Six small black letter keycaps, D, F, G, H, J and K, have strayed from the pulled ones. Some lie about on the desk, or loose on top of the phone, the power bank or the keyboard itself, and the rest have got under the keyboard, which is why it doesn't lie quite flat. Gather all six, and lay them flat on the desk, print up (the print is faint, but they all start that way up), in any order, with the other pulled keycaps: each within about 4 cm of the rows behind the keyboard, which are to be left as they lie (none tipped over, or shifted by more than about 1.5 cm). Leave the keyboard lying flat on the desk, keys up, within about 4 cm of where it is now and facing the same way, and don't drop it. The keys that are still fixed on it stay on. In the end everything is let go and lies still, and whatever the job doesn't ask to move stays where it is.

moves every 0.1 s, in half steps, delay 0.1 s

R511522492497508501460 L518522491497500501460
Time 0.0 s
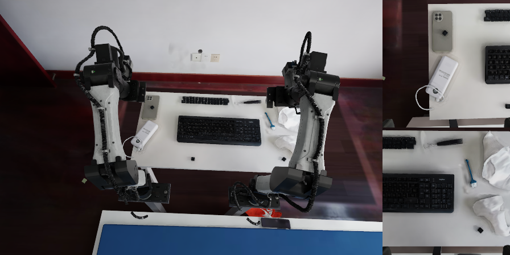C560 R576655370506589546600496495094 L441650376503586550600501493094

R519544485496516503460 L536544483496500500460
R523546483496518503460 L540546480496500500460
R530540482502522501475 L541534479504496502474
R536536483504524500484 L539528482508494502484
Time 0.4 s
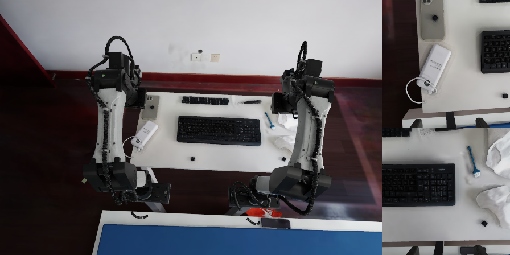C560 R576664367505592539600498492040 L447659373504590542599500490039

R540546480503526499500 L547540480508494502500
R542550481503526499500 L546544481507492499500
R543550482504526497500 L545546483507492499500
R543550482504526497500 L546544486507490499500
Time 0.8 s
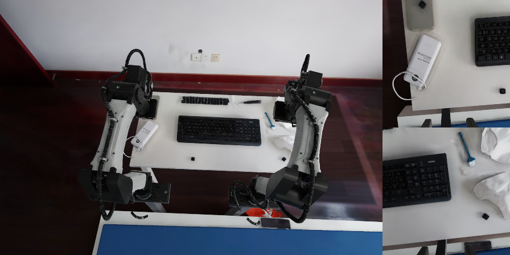C560 R581674363507593536598500481030 L455669367504592539599501487030

R543550482504526497500 L547544488507490499500
R542550484504526497500 L547544488507490499500
R543550482504526497500 L547546488506488497500
R545550483504526497500 L548546487506488497500
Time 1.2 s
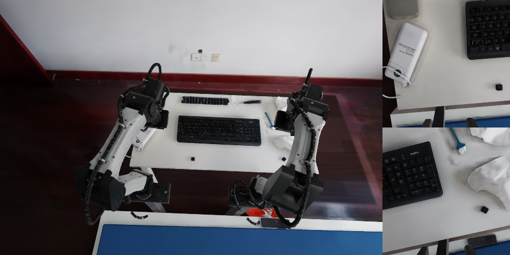C560 R586685359510594532596500470030 L464680363503593536599503486030

R545550483504526497500 L548546487506488497500
R545552483502526496500 L549546488506488497500
R545552483502526496500 L549548488506488497500
R545552483502526496500 L551550489506488497500
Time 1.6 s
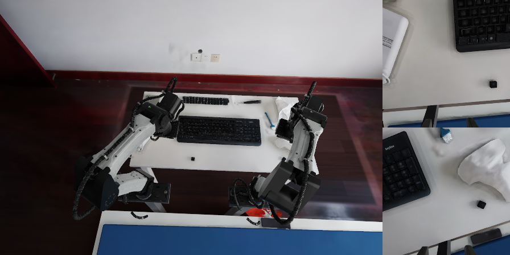C560 R591696354512595528591501460030 L472690358502594534599503486030

R546554481502526496500 L553554490504488497500
R546558481499526497500 L553558490502488496500
R546560481499524497500 L555560490502488496500
R546562481496524498500 L556560489502490496500
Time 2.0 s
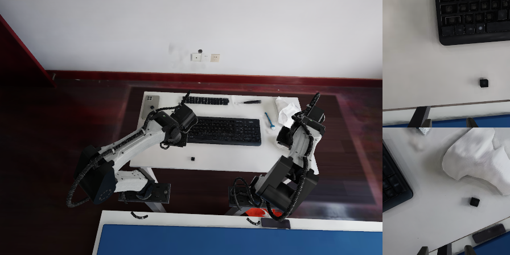C560 R596706351514596525586501450030 L481700353501595532599503486030

R546564481496526498500 L558560488499490497500
R545566483496526498500 L557562487499490497500
R543566482497526496500 L557562487499490497500
R539566487497526496500 L549564488500490496500
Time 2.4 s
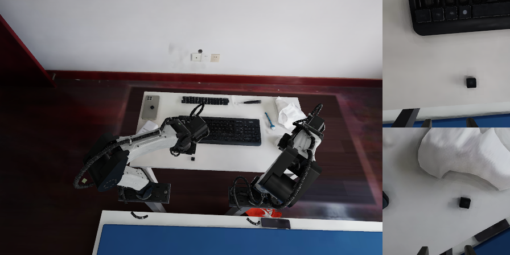C560 R601719346514597519580500439030 L490712349500596528599504487030

R534560491497524496500 L543562491502492496500
R530552495497522496500 L536554496502492496500
R527542496500520496500 L530546498502494496500
R522530496500518496500 L524532501502494496500
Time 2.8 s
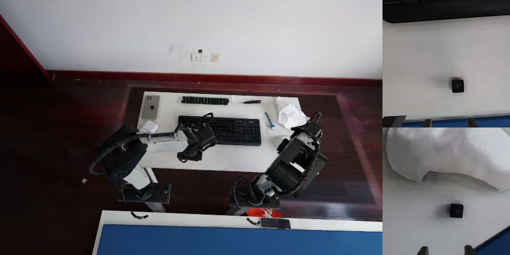C560 R603727345515598516575499434030 L495721346500596526599504488030

R521524495500514496500 L515528501502494496500
R516522495499510497500 L508526502
R513522493499508497500 L504526500
R509520491498508499500 L503526499
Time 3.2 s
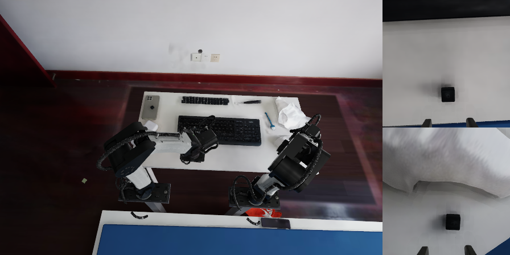C560 R605731346517597516573499431030 L498726346501596527599502490030

R509518491498508499500 L503524499
R509518491498506499500 L501522498
R507520490498506499500 L501522498
R506516489498506499500 L499518497
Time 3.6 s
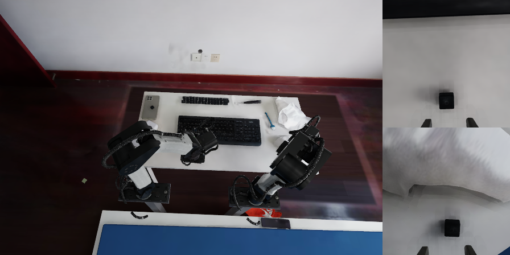C560 R605733346517597516572499431030 L498728347501596527600501490030

R505512491498506499500 L499514497
R506506492498506499500 L499508497
R505506491496506498500 L496506498
R503506490496506500500 L495506497
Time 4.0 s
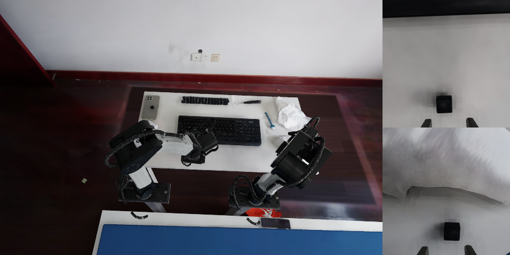C560 R606734346518597517572499431030 L499729347502596527600501490030

R504506488496506500500 L495506497
R501506489 L495506497
R502504492 L495504497
R500502496 L496502500
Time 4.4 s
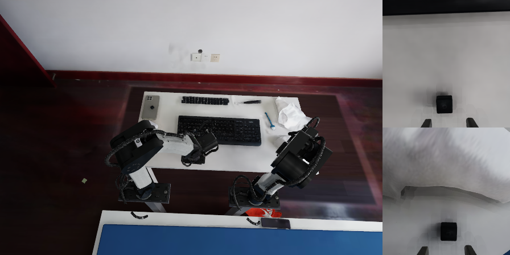C560 R606735345518597515571498429030 L499730346501596527600501490030

hold
hold
hold
R502500501500502500500 L499502502501498503500
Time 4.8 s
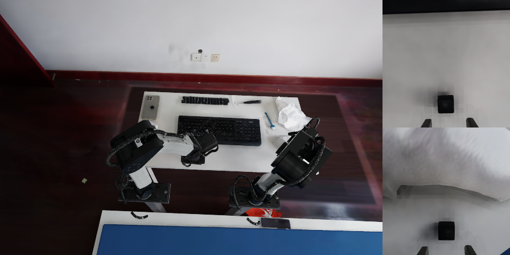C560 R606735345518597514570497429030 L498730346501596527600502491030

R506502501500504500500 L498504504501496503500
R507510504 L500510504
R509512505 L501512507
R510514507 L504514509
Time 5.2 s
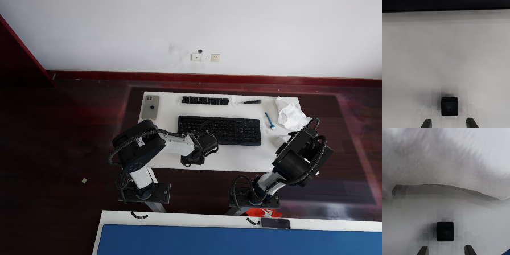C560 R606736344518598513569497428030 L498732346499596527600504492030

R509514509 L504514509
R509514509 L504516509
R508514506 L504516509
R506508506 L503510508
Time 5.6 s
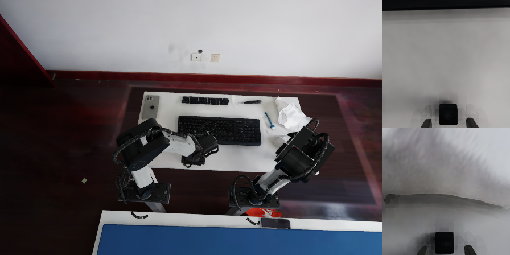C560 R607739345518598513569497427030 L498734346498596527600504492030

R504504505 L503504508
R503500504 L501500507
R503500504 L501498507
L499498506
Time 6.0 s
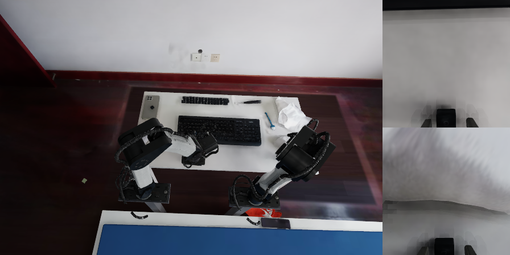C560 R607740345518597514569497427030 L498735347499596527600503492030

L499500506
L500500504
hold
hold
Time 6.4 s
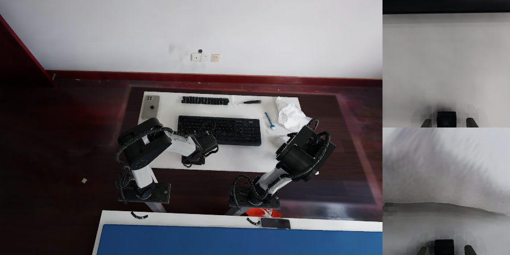C560 R608740346519597514569497427030 L498735347499596527600503493030

hold
R500500500499500502495 L500500500500500500495
R500500500500500500495 L500500500500500500495
R500500500500500500492 L500500500500500500492
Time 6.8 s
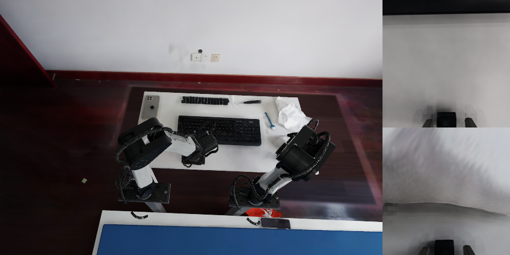C560 R607740345519597514569497427027 L498735347499596528600503492026

R500498500500500500492 L500500500500500500492
R500498500500500500492 L500500500500500500492
R500498500500500500492 L500500500500500500492
R500498500500500500493 L500500500500500500493
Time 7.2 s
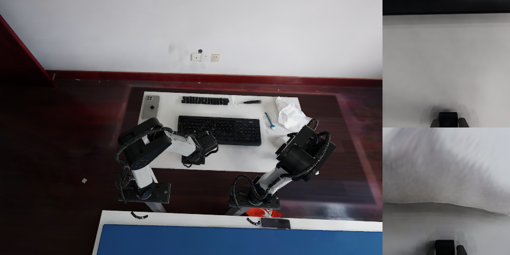C560 R607740345519597514569497427016 L498735347499596528600503492015

R500498500500500500494 L500500500500500500494
R500498500500500500495 L500500500500500500495
R500498500500500500495 L500500500500500500495
R500498500500500500495 L500500500500500500506
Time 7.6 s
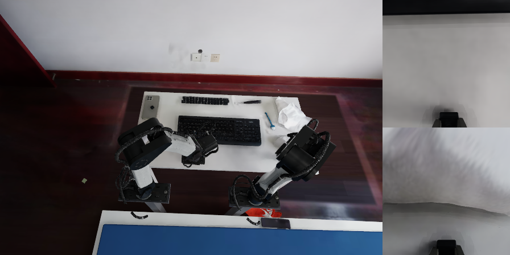C560 R607740345519597514569497427013 L498735347499596528600503492013

R500484500500500500506 L500486500
R500470500 L500472500
R502450501 L500450500
R504432505 L502430501
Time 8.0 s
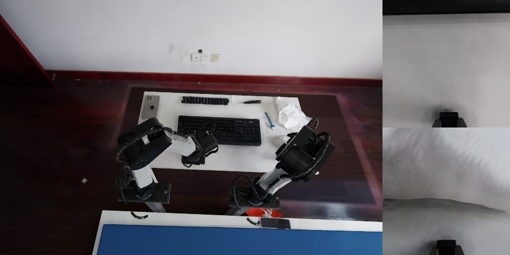C560 R607739345518597513569497427013 L498735347499596527600503492013

R494410520503492499500 L503404515
R478398529500482500500 L502390526
R455422546498478504500 L495412543
R438452558495476504500 L490436553
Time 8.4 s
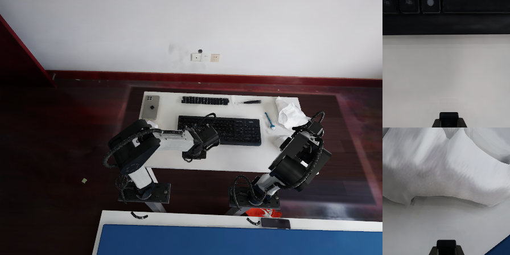C560 R608726349520596517571497430013 L500724351502596530600500494013

R432480557494478506500 L488460557495504504500
R435490559494482506500 L493474560493506505500
R443494565496486503500 L501486559493508505500
R447494571497486501500 L505492559492508503500
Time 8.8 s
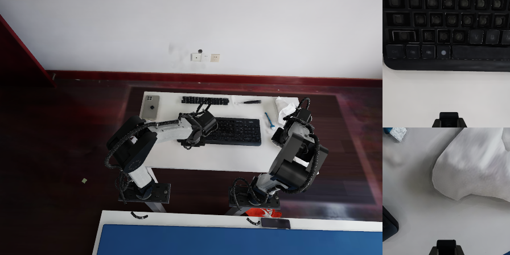C560 R597722359516597518580498440013 L498718363500595531600502496013

R447494574500486500500 L507492560493508501500
R449492575500486500500 L509490564492508498500
R449492575500486500500 L513488566493508496500
R448492577500486500500 L513490566493508496500
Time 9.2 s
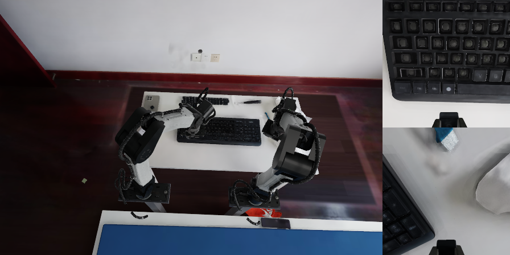C560 R589722370514597519586498449013 L497718375498595531600504496013

R446494576500486500500 L513490566493508496500
R446494573498486499500 L514492564492508498500
R444496572498484499500 L512492563492508498500
R444494572498484499500 L512492563492506498500
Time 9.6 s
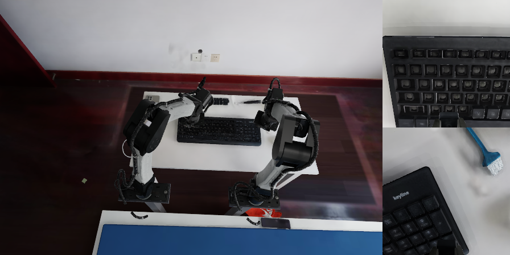C560 R580722382512597521590498456013 L498718388498595531600504495013

R445496570498484499500 L510492562493506496500
R443496569497484501500 L510492562493506496500
R442498571496482500500 L510492562493506496500
R441500569496482500500 L512494563492506498500
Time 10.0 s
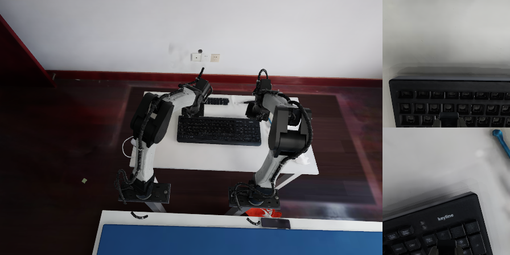C560 R572721394510597523594498465013 L498717401498595531600504495013

R439500568496482500500 L512496563490506497500
R439502565496480500500 L510498562490506497500
R439502565496480500500 L508498558490506497500
R439508565496480500500 L508510554490504497500
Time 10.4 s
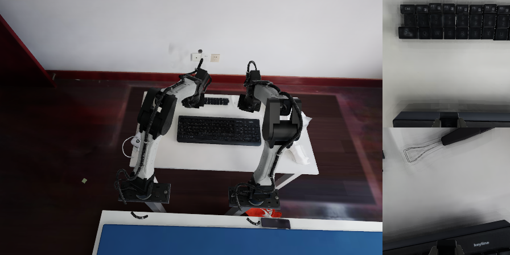C560 R563721407508597524596499473013 L498717414498595532600504495013

R438516562494478499500 L509522552490504497500
R438522558494478499500 L510532546488504496500
R448542543494476499500 L509546530488506496500
R461556527494476499500 L509550514490504497500
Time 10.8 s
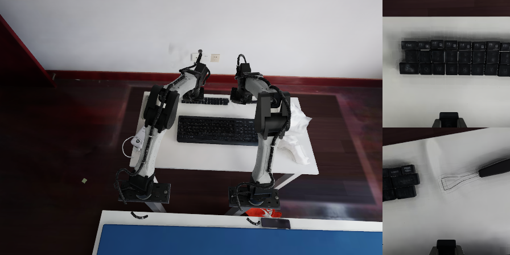C560 R554723419506597525598498482013 L498722426497595531600505495013

R471562516494478499500 L512548502491504495500
R474554520497480501500 L516540504494504494500
R473536526504482502500 L519530508497504492500
R472526528505484503500 L519524510500504491500
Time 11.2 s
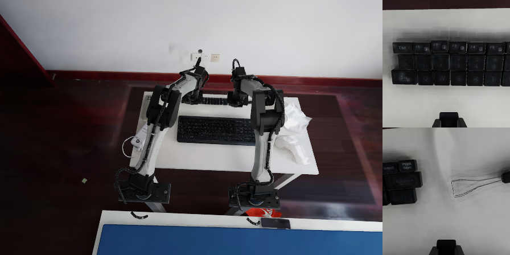C560 R554732418507598519599496487013 L497728425495596527600507494013

R474522527507488504500 L519520510500502491500
R474524523505490503500 L517522507500502491500
R476526519505490503500 L516528504497502492500
R476528515503490504500 L515528501497502492500
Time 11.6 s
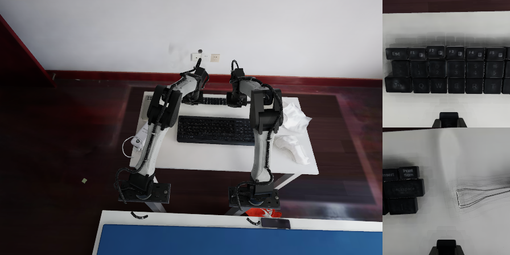C560 R553734420506598521599496489013 L497730426496596528600506493013

R478530511503490504500 L514530499497502494500
R478534507501490503500 L513530498497502494500
R479530505501490503500 L514526499497502494500
R479528500498492504500 L513522498497502494500
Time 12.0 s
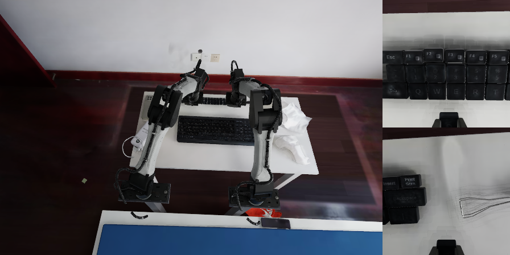C560 R553736421506597523599496489013 L497732426496596528600506493013

R480526499498492504500 L513518498497502494500
R480524499496492503500 L513514498497502494500
R480522499498492504500 L513514498497502494500
R480522499496492503500 L513514498497502494500
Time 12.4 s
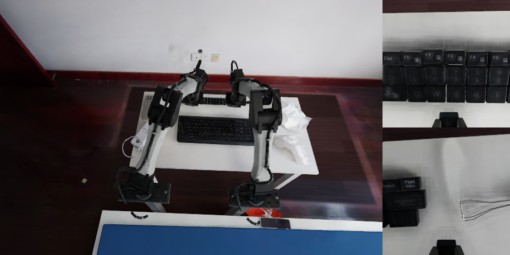C560 R553737422506597523599496490013 L498733426496596528600506493013

R480518499498492504500 L511512497497502494500
R485510499498494504500 L510508498
R490502502 L507502499
hold
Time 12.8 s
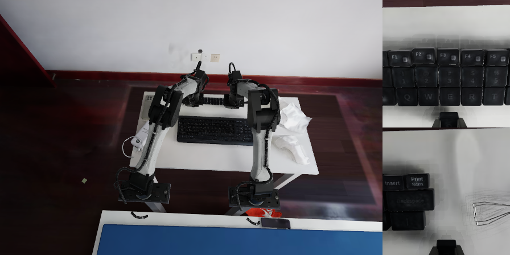C560 R551739421505597522600497493013 L499735426499596527600503492013

hold
hold
hold
hold
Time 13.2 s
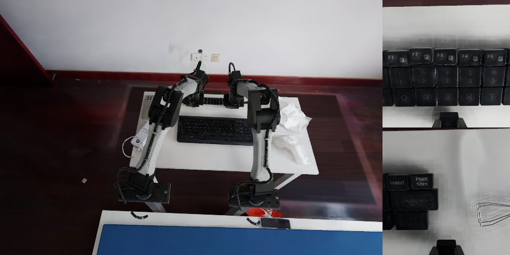C560 R550739421504597522600497493013 L499735426499596526600503492013

R502498501501500498517 L499498502502500501516
R502498501501500498517 L500498500502500501516
R502500501501500498511 L499498502502500501511
L498500499
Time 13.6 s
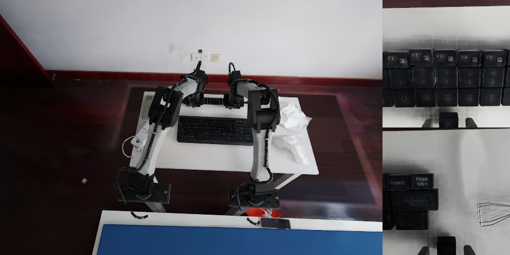C560 R550739421504597522600498493029 L499735426500596527600503492029

hold
hold
R503486495 L500482496
R501472489 L500466491
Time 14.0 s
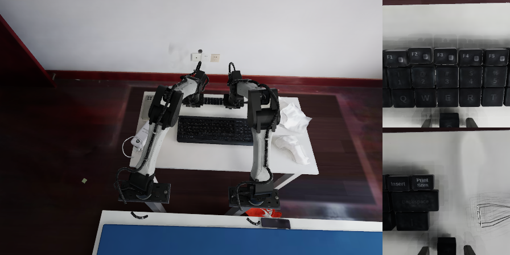C560 R550739422504597523600498493029 L499735426499596527600503492029

R500452482 L499446484
R501432473 L499426477
R514400465497500514500 L494400472496500486500
R526374459497498528500 L492378473493502471500
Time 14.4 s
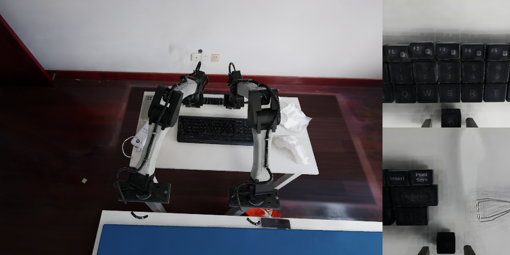C560 R550738420504598522600498494029 L499734424499597526600503492029

R545390449495496536500 L487384459490502463500
R567420438491498538500 L474404446488502462500
R567450429489496537500 L472430433486504466500
R557470417487494538500 L480448431487506464500
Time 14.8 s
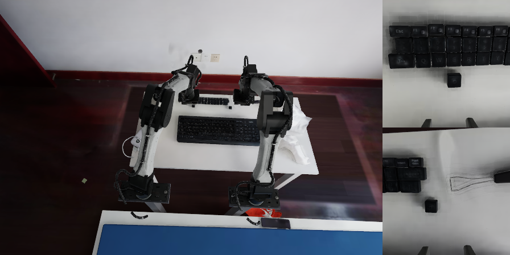C560 R558725416490597521599511493029 L495724420512597521599489494029

R549472420489490537500 L487454434490508463500
R546466425494490537500 L490452443495506461500
R545464431497490537500 L493452458501506460500
R538464436496492534500 L496454469504506462500
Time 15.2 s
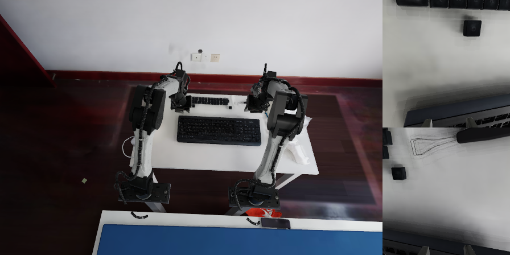C560 R569726406475596514596526492029 L489724407525596510597475496029

R528466442497492532500 L502458479505506464500
R516470448496492529500 L507460483507506470500
R509474453496492525500 L509458487507506474500
R503484461496494520500 L510460494508504480500
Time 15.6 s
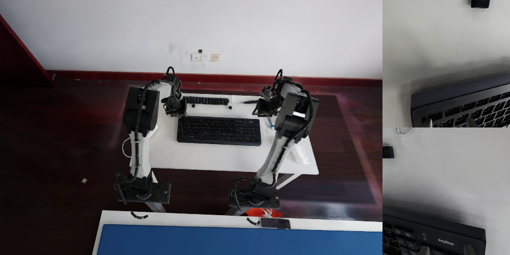C560 R577725400464593513593537494029 L486725402537593506593463497029

R499490468496496516500 L511460501511504483500
R496496473495498513500 L510464503511502488500
R495502470493500512500 L509466505510502489500
R496508469493502512500 L506466506510502489500
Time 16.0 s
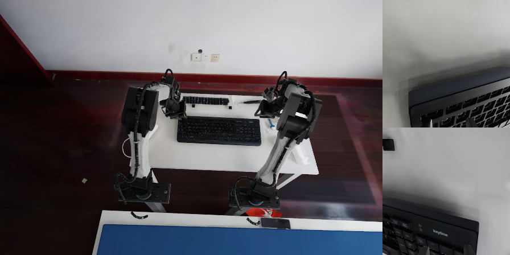C560 R578725398462591513592539497029 L486727400541591505591460496029

R498510470493502512500 L506466506512502490500
R499508477494502511500 L505468503509502491500
R499502486497502510500 L507466504509502491500
R496500486497502510500 L507466504508500493500
